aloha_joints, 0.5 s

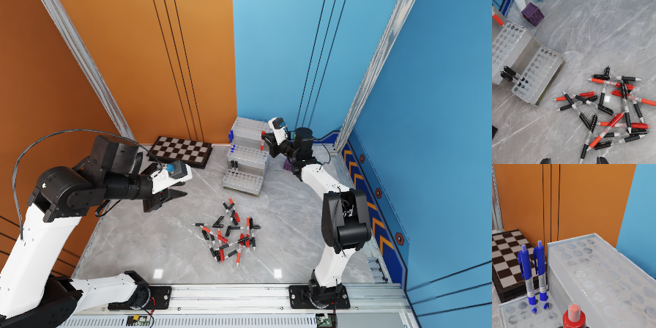R joints 8 103 76 20 -35 -10, 519 -135 288, 73 67 -12, 68 -73 8, 10. L joints -33 69 107 -80 18 40, 189 114 404, 39 -63 -68, -92 -26 -29, 28. Camera -126 -55 878, 65 0 -76, 0 -100 0
[-0.585, 1.203, 1.873, -1.403, 0.319, 0.692, 0.29, 0.138, 1.797, 1.325, 0.344, -0.603, -0.166, 0.10]

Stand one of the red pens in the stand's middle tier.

[-0.585, 1.203, 1.873, -1.403, 0.319, 0.692, 0.29, 0.134, 1.828, 1.264, 0.461, -0.619, -0.142, 0.00]
